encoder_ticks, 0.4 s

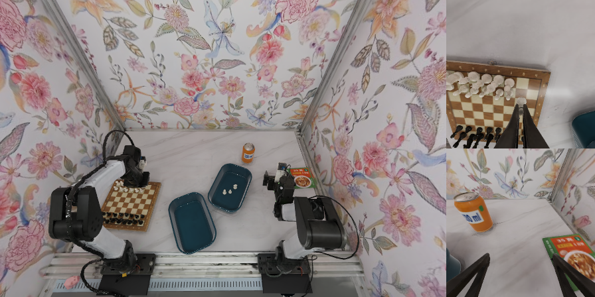R joints -2 89 16 53 4 -1, 369 -328 89, 94 -10 -34, -9 -99 4, 95. L joints 1 93 62 -50 0 0, 314 312 73, 16 1 -99, 3 -100 0, 7. Camera -120 -60 882, 63 -1 -77, 0 -100 1
2025,3055,2226,2647,2092,2042,95,2064,3108,2756,1478,2047,2045,7

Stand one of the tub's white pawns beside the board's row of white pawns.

2025,3055,2226,2647,2092,2042,95,2065,3174,2760,1471,2048,2046,4
